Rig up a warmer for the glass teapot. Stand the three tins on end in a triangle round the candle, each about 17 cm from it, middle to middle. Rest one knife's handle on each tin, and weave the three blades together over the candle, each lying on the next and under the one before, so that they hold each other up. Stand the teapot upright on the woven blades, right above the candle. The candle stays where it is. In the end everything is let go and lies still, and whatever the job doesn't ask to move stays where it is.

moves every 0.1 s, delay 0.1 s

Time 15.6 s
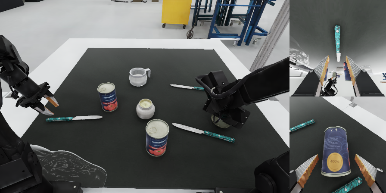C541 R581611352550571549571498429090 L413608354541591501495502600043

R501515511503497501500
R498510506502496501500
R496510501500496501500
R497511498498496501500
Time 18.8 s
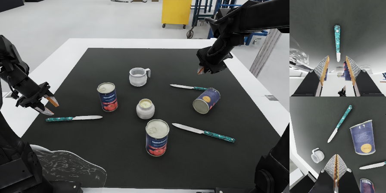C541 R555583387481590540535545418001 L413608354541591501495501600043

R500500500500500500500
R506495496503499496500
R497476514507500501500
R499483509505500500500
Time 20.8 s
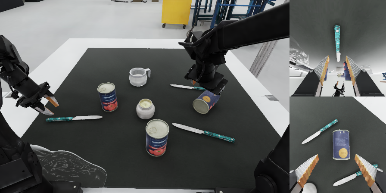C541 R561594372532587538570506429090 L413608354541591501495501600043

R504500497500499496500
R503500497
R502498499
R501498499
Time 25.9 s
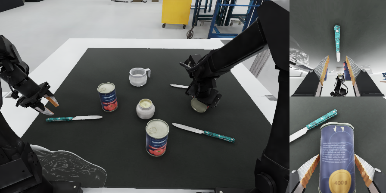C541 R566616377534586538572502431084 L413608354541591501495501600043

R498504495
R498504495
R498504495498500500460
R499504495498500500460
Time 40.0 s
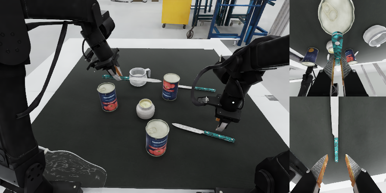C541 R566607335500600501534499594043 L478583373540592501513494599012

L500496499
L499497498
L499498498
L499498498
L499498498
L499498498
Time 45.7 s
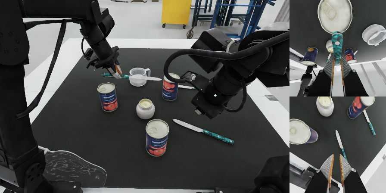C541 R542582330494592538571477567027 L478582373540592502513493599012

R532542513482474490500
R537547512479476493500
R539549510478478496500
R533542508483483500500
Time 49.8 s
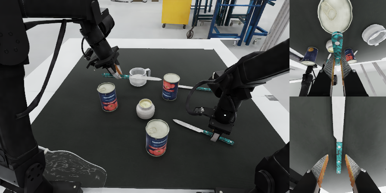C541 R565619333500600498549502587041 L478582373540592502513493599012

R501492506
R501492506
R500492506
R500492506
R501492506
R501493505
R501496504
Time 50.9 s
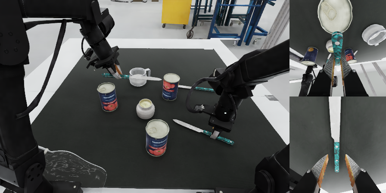C541 R565618335500600501549500587041 L478582373540592502513493599012

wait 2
R501507497498500500500
R501513493497500500500
R501518491496500500500
R501521489495500500500
R501523488494500500500
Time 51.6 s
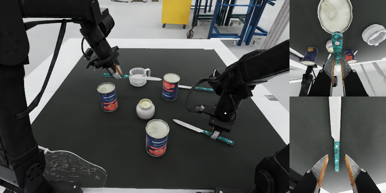C541 R565618334500600499549500587041 L478582373540592502513493599012

R501519493497500501500
R500515499
R499511502501500501500
R499509503
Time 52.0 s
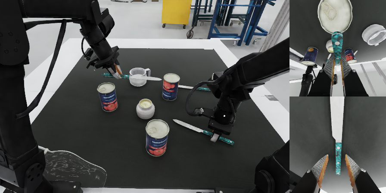C541 R565621333501600498549502587041 L478582373540592502513493599012

R499507504502500501500
R499507503
R499507502
R500508501
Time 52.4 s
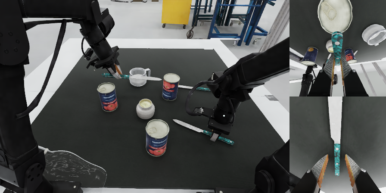C541 R565621334501600499549501587041 L478582373540592502513493599012

R500507501
R500507500
R500507500
R500507499
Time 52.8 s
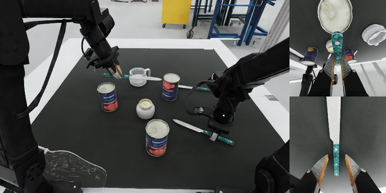C541 R565621335500600500549500587041 L478582373540592502513493599012

R500507497
R500506496
R500503497
R500503497
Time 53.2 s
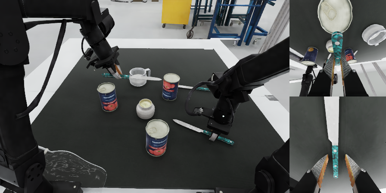C541 R565622335500600500549499587041 L478582373540592502513493599012

R500503497499500500460
R500503497499500500460
R500503496498500500481
R501503496498500500489
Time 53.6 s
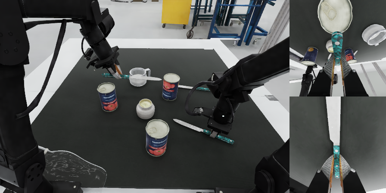C541 R565622336500600501549499587012 L478582373540592502513493599012

R501503496498500500489
R500503496498500500489
R501503496
R501503496
R501503496
R501503496
R500503496
R500503496
R500503496
R501503496
R499487504502500500490
R498471512506500501490
R498465512506502501490
R498460513507503500490
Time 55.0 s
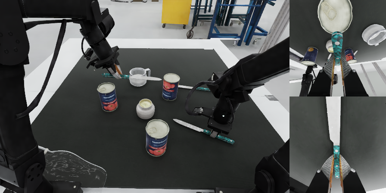C541 R565620336500600501549499587012 L478582373540592502513493599012

R496458504507505499490
R495459492505508498490
R493451487508514498490
R491444486511519499490
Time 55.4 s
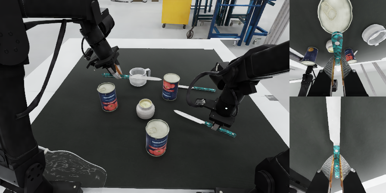C541 R564611337500600508552493585012 L478582373540592502513493599012

R481437480516524502490
R472433473520526505490
R461433474520526509490
R458436479518527512490
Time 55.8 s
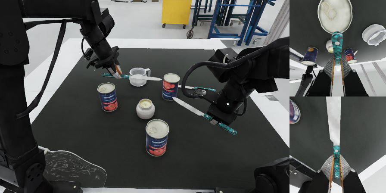C541 R555595330500597524564481575012 L478582373540592502513493599012

R450445494512528512490
R443451504508528511490
R439459518504531509490
R438463527503532508490
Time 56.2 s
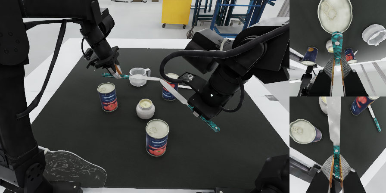C541 R536581327495594533576482562012 L478582373540592502513493599012

R436470535504533508490
R432471538505531508490
R437481535506526508490
R444489531507521508490
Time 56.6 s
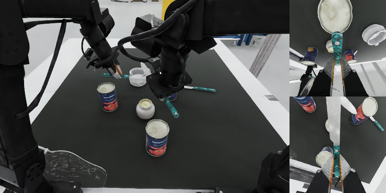C541 R512576339499594533591486540012 L478582373540592502513493599012

R470505517505514505490
R486515510504509503490
R501523502501506498490
R508530498498503494490
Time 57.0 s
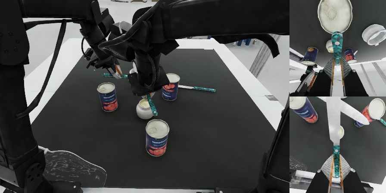C541 R503581343503595533595487529012 L478582373540592502513493599012

R505520499499503496490
R501507501502502498490
R497496503504502501490
R498496503503502501490
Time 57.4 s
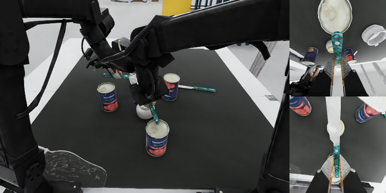C541 R505589342507595529594484529012 L478582373540592502513492599012

R499496503503502501490
R499496503503502501490
R499496503503502500490
R500496502503501500490
R500496502
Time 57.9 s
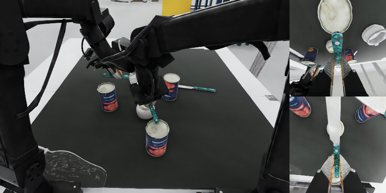C541 R505589342507595531595484527012 L478582373540592502513493599012

R499497501
R499497500
R498497499
R498498499
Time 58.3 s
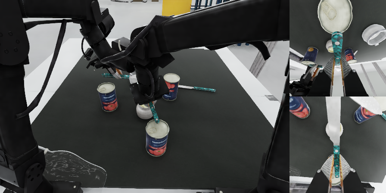C541 R505588343508595532595483526012 L478582373540592502513493599012

R499498499
R499498500
R500498500
R500498500
R500498500
R500498500
R500498500
R500498500
hold
R500498500
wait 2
R500498500500500501523
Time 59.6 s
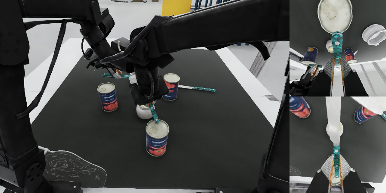C541 R505588343508594532595483527012 L478582373540592502513493599012

R500498500500500501523
R500499500500500501519
hold
hold
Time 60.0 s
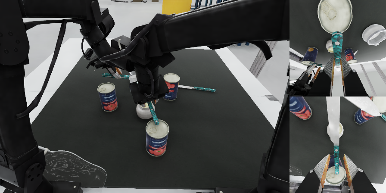C541 R505587343507594533595484527034 L478582373540592502513493599012

R501502499
R504489495498502499500
R507475491498504498500
R515455495500511503500
R521439499502517509500
R543451504501528510500
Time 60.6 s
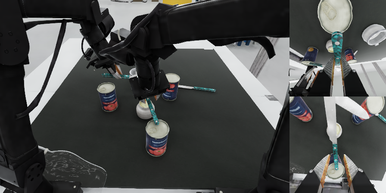C541 R505581343506594533596486522034 L478582373540592502513493599012

R561469509497536510500
R571490521494545510508
R571502529494548511508
R562512545496550512505
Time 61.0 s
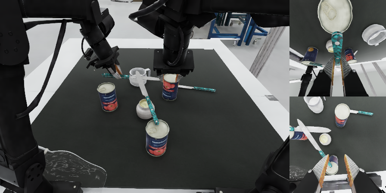C541 R523568350506593535599500485039 L478582373540592502513493599012

R555516558499551514500
R550524564500552513500
R547531568500552513500
R545539565500551512500
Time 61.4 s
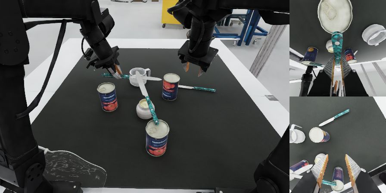C541 R545572367514595529576508436042 L478582373540592502513493599012

R545543562501551512500
R542550558500551511500
R540555554500551510500
R537560547497548507500
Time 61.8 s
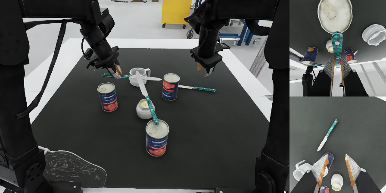C541 R562584386519596521533514407042 L478582373540592502513493599012

R535562540495545505500
R528554535497536503500
R523547529498529502500
R513531513497518501500
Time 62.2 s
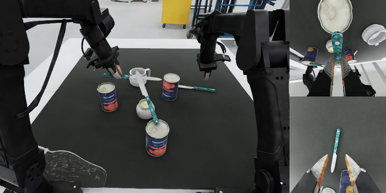C541 R572600403521597515492517402042 L478582373540592502513493599012

R507520503496511500500
R505515493494506499500
R505514492493504499500
R505516491493503499500
